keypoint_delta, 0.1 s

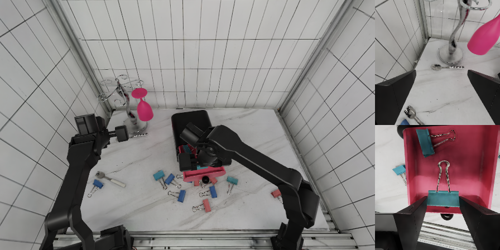R 53 600 292, -11 97 19, 98 8 17, 47. L -344 568 425, -19 62 76, 97 0 25, 86. Camera 802, 0 77 64, 100 0 0

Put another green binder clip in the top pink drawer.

R499516499511500503490498498 L500500500500500500500500500
